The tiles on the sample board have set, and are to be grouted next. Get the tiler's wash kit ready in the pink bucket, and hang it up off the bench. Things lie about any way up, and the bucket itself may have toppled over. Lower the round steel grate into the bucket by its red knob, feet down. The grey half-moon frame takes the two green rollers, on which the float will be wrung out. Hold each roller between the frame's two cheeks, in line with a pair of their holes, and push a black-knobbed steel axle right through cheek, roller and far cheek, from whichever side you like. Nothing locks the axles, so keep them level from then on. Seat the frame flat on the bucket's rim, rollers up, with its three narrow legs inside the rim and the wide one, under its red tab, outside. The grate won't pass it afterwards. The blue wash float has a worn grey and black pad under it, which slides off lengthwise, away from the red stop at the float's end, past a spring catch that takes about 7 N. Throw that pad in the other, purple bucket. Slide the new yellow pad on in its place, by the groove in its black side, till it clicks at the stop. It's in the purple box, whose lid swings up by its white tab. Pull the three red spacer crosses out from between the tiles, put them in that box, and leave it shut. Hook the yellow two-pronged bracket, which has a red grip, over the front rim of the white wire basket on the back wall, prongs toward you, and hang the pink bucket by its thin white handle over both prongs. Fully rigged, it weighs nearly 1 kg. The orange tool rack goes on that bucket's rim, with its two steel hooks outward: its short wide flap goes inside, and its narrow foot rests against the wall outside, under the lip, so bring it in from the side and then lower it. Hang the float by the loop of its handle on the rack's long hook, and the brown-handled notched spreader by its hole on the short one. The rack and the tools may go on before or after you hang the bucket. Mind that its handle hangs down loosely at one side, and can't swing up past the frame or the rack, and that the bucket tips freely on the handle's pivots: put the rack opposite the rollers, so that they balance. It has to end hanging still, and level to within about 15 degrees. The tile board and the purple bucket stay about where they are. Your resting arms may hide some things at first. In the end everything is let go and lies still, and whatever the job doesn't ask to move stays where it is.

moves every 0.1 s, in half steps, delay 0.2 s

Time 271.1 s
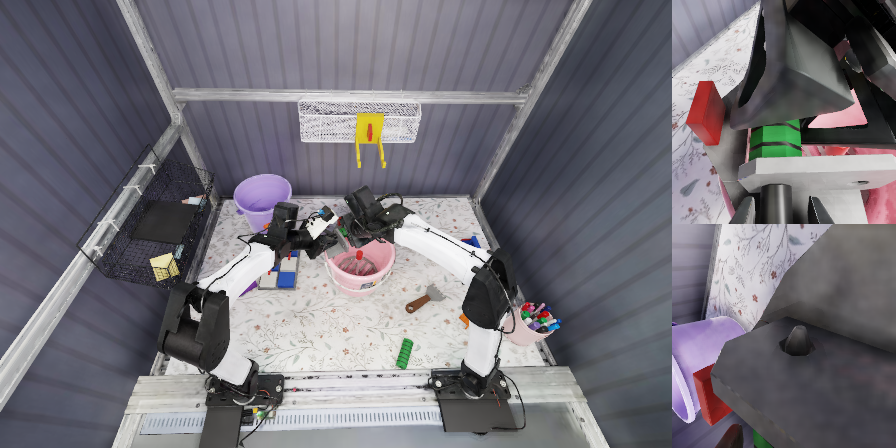C550 R508670387465578552544563436039 L500670379575550544549502413030

R521504506500508497500 L489502501
R521506506500510497500 L489502501
R521506506500510497500 L490500500
R521506506500510497500 L490502500
R521504506500510497500 L490502500
R521506506500510497500 L490502500
R521506506500510497500 L490502500
R521506506500510497500 L490502500
R521506506500510497500 L490502500
R521506506500510497500 L491502498
R521506506500510497500 L494502498
R519504505500510497500 L494502498
R518502504500508497500 L495502496
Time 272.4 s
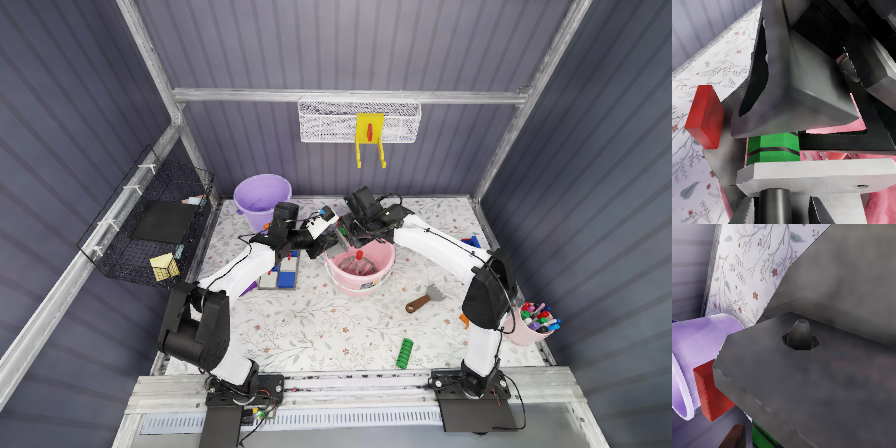C550 R508670387464577552545563437038 L500670379575549544549503413030

R512500501 L495502496
R511502499 L494502498
R510500497 L495502496
R511502499 L495502496
R510502497 L494502498
